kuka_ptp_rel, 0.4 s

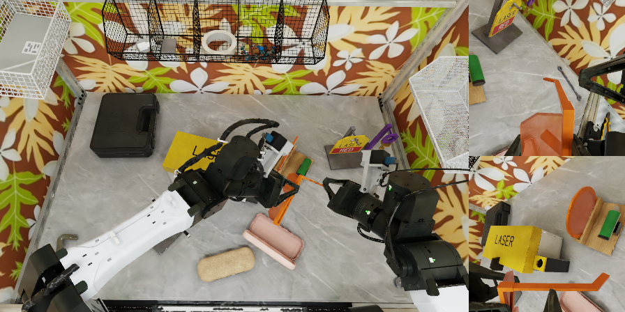R joints 6 55 54 -36 -21 34, 294 -214 260, 71 43 -56, -2 -78 -62, 0. L joints -47 104 86 -15 27 -24, 296 -132 246, 17 -86 -48, -69 -45 57, 38. Camera 66 -2 834, 46 -1 -89, 1 -100 1

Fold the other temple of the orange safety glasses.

R: PTP_REL {A1 -2.61, A2 2.51, A3 2.41, A4 -0.88, A5 -2.29, A6 -1.86}
L: GRIP(30.1)
